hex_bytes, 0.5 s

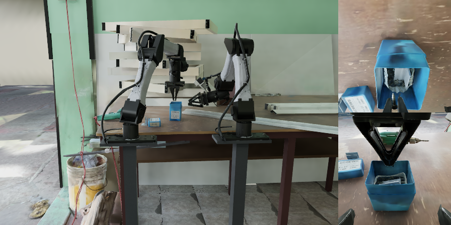R 114 254 1427, -96 26 12, 12 0 99, 91. L 28 233 1426, 0 100 -2, 100 0 -9, 5. Camera 347, 0 21 98, 100 0 0

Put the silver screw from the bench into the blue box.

7FF8027FF7FB805806000800800800800800800FFF
